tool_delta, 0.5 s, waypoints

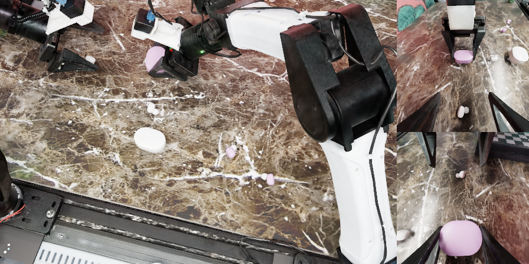R -84 672 468, -75 66 9, 9 -3 100, 59. L -205 634 472, 81 58 -1, -6 5 -100, 83. Camera 700, 0 91 42, 100 0 0

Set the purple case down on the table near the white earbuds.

R496487506506502502494 L507510504495506494499
